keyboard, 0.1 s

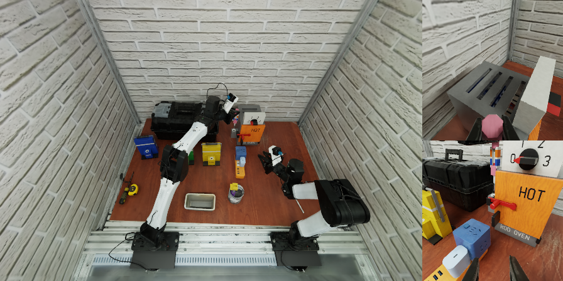R 272 739 489, -53 15 83, 84 -2 54, 29. L 140 625 696, 82 25 52, 54 0 -84, 18. Camera 885, 1 78 62, 100 -1 0

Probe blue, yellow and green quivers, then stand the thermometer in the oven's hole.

L> x13
